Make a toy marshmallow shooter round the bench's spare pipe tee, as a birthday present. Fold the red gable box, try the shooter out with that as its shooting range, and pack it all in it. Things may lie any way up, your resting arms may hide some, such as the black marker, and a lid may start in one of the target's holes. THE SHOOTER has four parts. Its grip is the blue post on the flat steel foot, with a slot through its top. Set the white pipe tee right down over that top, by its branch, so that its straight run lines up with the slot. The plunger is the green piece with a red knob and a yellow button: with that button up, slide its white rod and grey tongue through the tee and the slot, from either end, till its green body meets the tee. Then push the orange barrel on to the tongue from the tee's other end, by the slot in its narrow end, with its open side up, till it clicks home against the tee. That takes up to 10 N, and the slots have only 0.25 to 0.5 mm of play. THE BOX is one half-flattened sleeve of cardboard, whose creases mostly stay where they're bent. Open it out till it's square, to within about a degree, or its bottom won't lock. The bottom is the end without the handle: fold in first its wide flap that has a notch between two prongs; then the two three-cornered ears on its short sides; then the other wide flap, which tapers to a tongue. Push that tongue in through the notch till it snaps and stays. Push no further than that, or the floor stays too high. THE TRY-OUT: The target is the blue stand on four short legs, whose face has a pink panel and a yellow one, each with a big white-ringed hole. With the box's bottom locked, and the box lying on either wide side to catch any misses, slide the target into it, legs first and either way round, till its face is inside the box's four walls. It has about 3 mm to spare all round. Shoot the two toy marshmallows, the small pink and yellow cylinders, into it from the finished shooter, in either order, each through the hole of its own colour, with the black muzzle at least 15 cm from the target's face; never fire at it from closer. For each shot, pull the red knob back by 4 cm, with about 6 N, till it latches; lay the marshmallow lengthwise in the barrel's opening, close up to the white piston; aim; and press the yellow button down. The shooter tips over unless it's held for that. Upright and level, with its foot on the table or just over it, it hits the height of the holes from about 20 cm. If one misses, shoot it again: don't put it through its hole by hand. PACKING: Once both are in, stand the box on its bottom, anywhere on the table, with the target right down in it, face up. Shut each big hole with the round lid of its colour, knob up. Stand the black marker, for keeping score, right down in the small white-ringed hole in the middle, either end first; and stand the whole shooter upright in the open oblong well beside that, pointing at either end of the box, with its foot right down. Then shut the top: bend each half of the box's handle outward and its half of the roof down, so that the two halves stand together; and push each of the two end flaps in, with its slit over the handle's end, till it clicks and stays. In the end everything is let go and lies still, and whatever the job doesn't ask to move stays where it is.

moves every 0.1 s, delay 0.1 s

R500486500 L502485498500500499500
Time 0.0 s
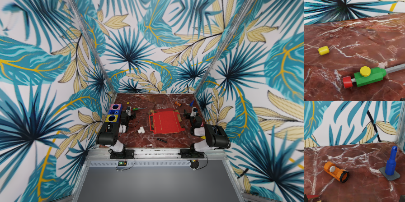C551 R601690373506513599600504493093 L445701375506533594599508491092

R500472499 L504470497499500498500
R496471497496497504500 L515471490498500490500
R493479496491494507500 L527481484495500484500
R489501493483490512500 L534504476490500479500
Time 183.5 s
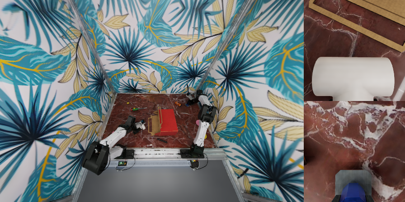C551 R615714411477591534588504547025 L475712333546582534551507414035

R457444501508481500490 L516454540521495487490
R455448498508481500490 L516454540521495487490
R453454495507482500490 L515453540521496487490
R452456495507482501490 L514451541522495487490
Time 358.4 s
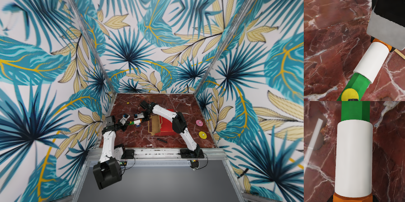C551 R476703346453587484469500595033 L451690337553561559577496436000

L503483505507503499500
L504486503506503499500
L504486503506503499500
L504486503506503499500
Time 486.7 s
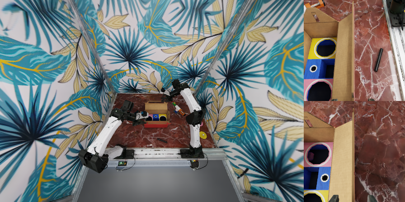C551 R525660380424565498500502600030 L492657324579561505501507400030

R494491499502499504500
R495494499501499503500
R496495499501499503500
R496495499501499503500
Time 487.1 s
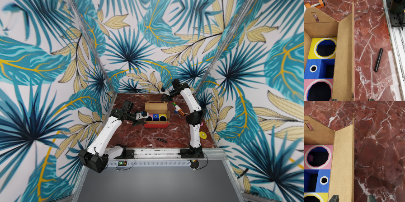C551 R524659380423564499499501600030 L492657324579561505501507400030

R496495499501499503500
R496495499
R496495499
R496495499
R497496499
R498497499
R499498498
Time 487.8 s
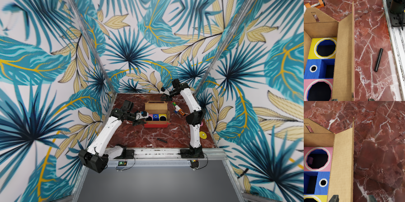C551 R524658381422562499499500600030 L492657324579561505501507400030

R499499498
R499499498
R500499498
R500499498
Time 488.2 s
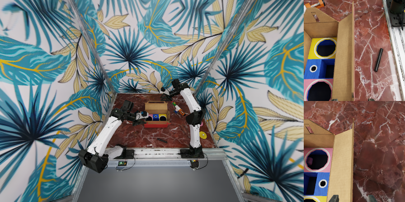C551 R523658381421562499498500600030 L492657324579561505501507400030

R500499498
R500499498
R500499498
R500499498
R500499498
R511492490500502498500 L497493492502503503500
R521485481501503496500 L494487483504507506500
R525480479502504496500 L493484480505508507500
R536482485505506493500 L500493480503509510500
R545493491506509490500 L506506479499509514500
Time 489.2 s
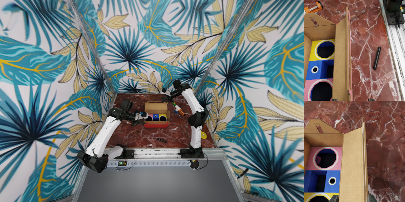C551 R526655375422562499499501600030 L491653321578563504496511401030

R552507495504510486500 L511512480497509517500
R539510499503507488500 L506512490497505514500
R538511502505506488500 L508514494498502514500
R541515500504507486500 L511517492498501516500
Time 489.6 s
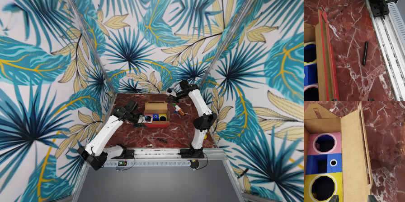C551 R539654373427568507508499600030 L495654315570571495483510402030

R548518498504508484500 L518518489498503518500
R540510501505506487500 L512514495499500514500
R541510501506506487500 L513516497500498514500
R542514499505506486500 L517518494502498515500
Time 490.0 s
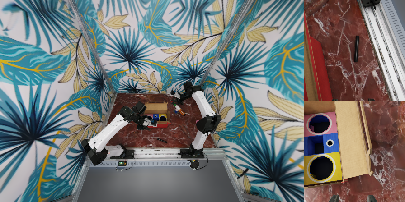C551 R549658372434574512515498599030 L500659310559580489475505403030

R547519496503507484500 L525520490503500517500
R539513499504506486500 L520516496504498513500
R541513499504506486500 L520518500506496513500
R543515496503505485500 L522521499508495513500
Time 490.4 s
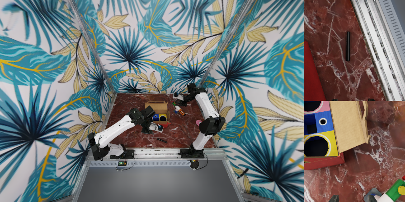C551 R560663371443580516521495598030 L507664305547587487469502405030

R548519493502506484500 L529526495509497515500
R540514495502505486500 L523521499508496511500
R540514494501505485500 L520524504509495511500
R542515492501505485500 L520527505510495510500
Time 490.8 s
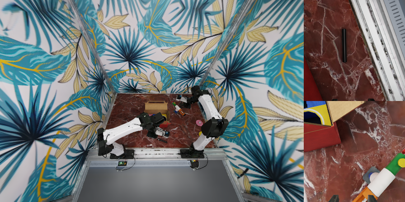C551 R571668369452586519527494596030 L514672301534594491466503406030

R547519488500505484500 L524534502511497513500
R540514490500504486500 L520528502509497510500
R540513490500504485500 L514530508509496510500
R541515487499504485500 L511532512509496509500
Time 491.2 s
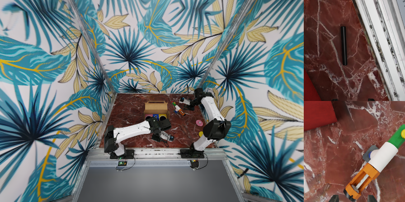C551 R581673366462590520531492595030 L520682299522597497465505407030

R546519482498504484500 L511540512509497511500
R539513486498504486500 L508536508507497510500
R538513485498503485505 L502537509506498511500
R539514482497503485505 L497536512505497510500
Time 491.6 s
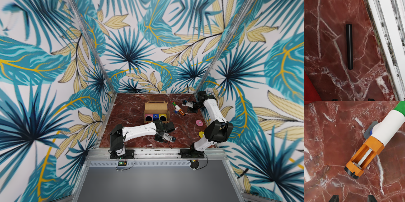C551 R591678362471594519535492593031 L523691302514599502465507407030

R544518475496504484500 L496541513504497512500
R538512480497503486500 L495535511504498511500
R536512478496503485500 L495523508503498507500
R537513477495502485500 L495511506503498504500
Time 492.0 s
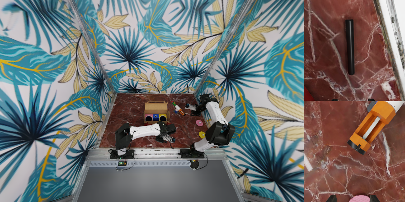C551 R600683356481597517539491592034 L523701303506600504465506406030

R541517470493503484500 L495507505503499503500
R535512475494503486500 L495506504503499503500
R534511474494502486500 L495506504503499504500
R534511471493502486500 L494506503502499504500
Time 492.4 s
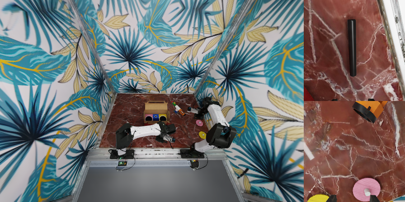C551 R608688350491599513542492591034 L524701304506600505465506406030

R537514464492503485500 L494506503502499504500
R532511470492503487500 L495506503502499504500
R530510469492502487500 L495506503502499504500
R530511467491502487500 L495506503502499503500
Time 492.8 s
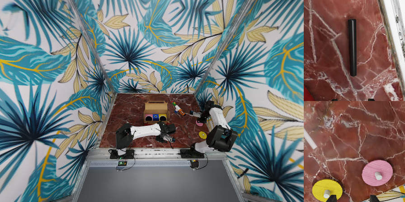C551 R616692342500600508545493589034 L524701304506600505465507406030

R531513461489502487500 L495506503502499503500
R527509466491502488500 L495506503502499503500
R524507470491501489500 L494506503502499504500
R520505472492500490500 L494506503502499504500
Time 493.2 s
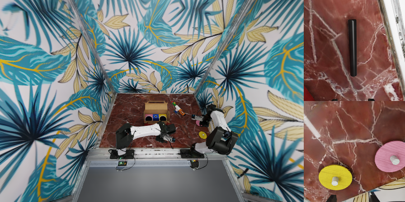C551 R622697333507600501548495588034 L524701304506600505465507406030

R518505473492500491500 L495505502502499504500
R517504475492500491500 L495505502502499503500
R515503478492500492500 L496505502501499503500
R514502480493500493500 L496505502501499503500
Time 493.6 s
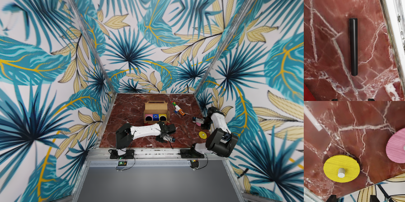C551 R625699327512599497549497587034 L523701305506600506465507406030

R513501481493500494500 L496505501501499503500
R512501481493500494500 L496505501501499503500
R511501482493499494500 L496505502501499503500
R511501481493499494500 L496505502501499503500
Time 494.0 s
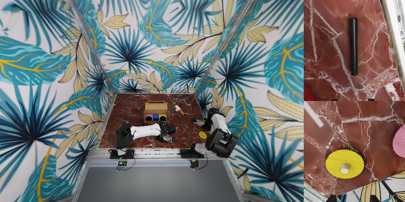C551 R627700325514599494550498587034 L523701305506600506465507406030

R510500483494499494500 L496505502501499503500
R509499486495499495500 L496505501501499503500
R507498489495499496500 L496505501501499503500
R507498490495499496500 L496505501501499503500
